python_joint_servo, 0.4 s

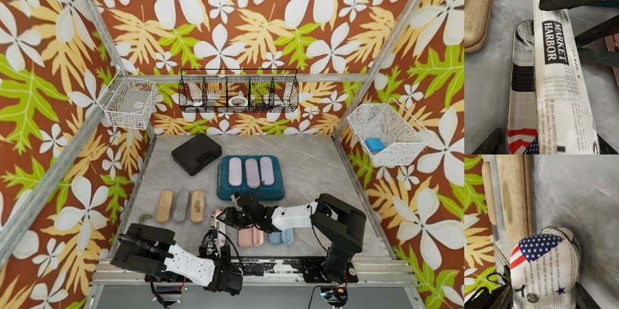R joints 59 104 46 21 -17 71, 185 113 52, 12 81 -58, 1 -58 -81, 56. L joints -101 86 27 -42 -50 -108, 97 134 20, 77 -3 -64, 1 -100 6, 72. Camera -117 63 864, 64 1 -77, 0 -100 -1
right.servo_j([1.033, 1.820, 0.809, 0.362, -0.301, 1.245])
right.gripper.move(0.056)
left.servo_j([-1.761, 1.503, 0.478, -0.732, -0.864, -1.884])
left.gripper.move(0.072)

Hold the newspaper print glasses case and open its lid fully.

right.servo_j([1.029, 1.819, 0.812, 0.375, -0.318, 1.238])
right.gripper.move(0.045)
left.servo_j([-1.762, 1.508, 0.476, -0.740, -0.844, -1.833])
left.gripper.move(0.066)
